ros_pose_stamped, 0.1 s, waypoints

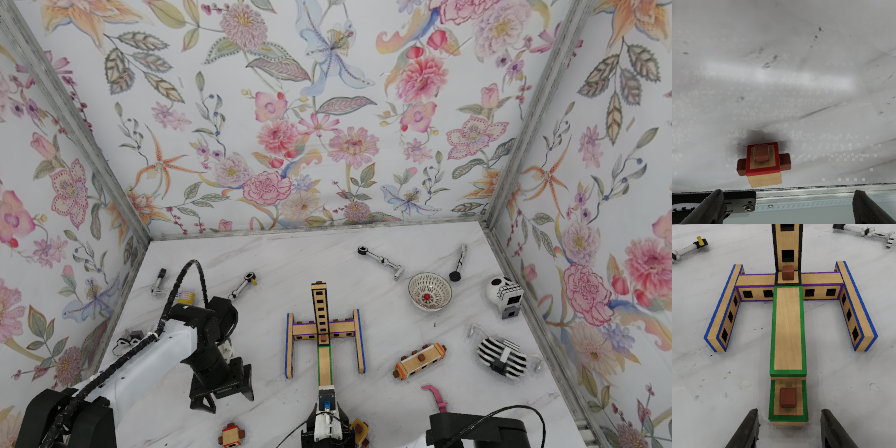R 177 -4 67, 89 2 -46, 0 -100 -4, 38. L 200 196 76, -27 -17 -95, 18 -98 12, 80. Camera -60 -28 866, 70 -3 -72, -6 -100 -2
right_pose: {position: {x: 0.1767, y: -0.0040, z: 0.0670}, orientation: {x: -0.853, y: 0.011, z: -0.521, w: 0.016}}
right_gripper: {position: 0.0382}
left_pose: {position: {x: 0.2004, y: 0.1959, z: 0.0756}, orientation: {x: 0.983, y: 0.082, z: -0.142, w: 0.075}}
left_gripper: {position: 0.0796}

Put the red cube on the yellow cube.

right_pose: {position: {x: 0.1711, y: -0.0067, z: 0.0606}, orientation: {x: -0.865, y: -0.005, z: -0.502, w: 0.003}}
right_gripper: {position: 0.0371}
left_pose: {position: {x: 0.1653, y: 0.2054, z: 0.0609}, orientation: {x: 0.973, y: 0.106, z: -0.206, w: 0.020}}
left_gripper: {position: 0.0799}
